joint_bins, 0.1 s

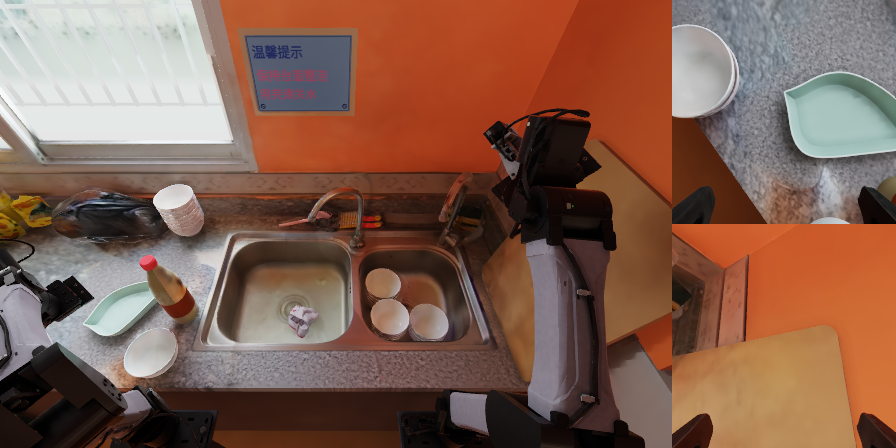R joints -7 74 107 -56 32 -52, 314 -434 482, 71 -61 -34, -5 -53 85, 89. L joints 50 69 61 -52 0 -4, 187 542 191, 30 39 -87, 81 -59 2, 90. Camera -124 -66 818, 68 0 -73, 0 -100 0

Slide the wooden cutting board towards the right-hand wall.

done
